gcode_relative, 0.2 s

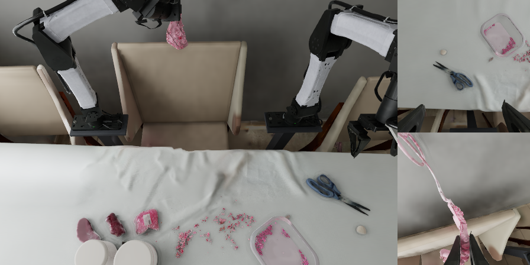R -206 -61 357, -75 32 -58, 27 95 16, 9. L 278 441 312, 50 0 -87, -2 -100 -1, 92. Camera 499 1 842, -47 1 -88, 2 100 0

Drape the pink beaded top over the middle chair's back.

T1 G91 G1 X-8.0 Y7.0 Z-2.4 A7.3 B-1.2 C3.1 S0.0
